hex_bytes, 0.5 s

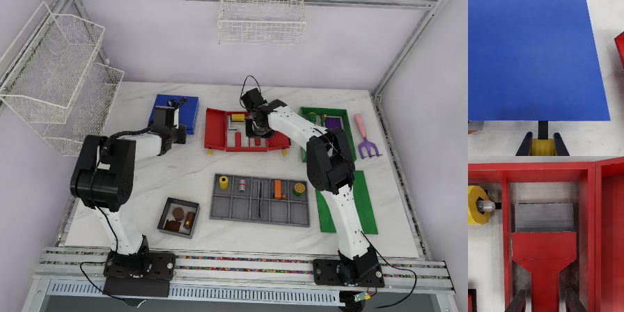R 109 829 593, 0 92 38, 100 -1 1, 33. L -193 802 582, 5 72 70, 100 0 -7, 16. Camera 853, 2 86 51, 100 -2 0

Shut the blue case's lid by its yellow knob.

800800800800800800A328068058037FF7F67FEFFF
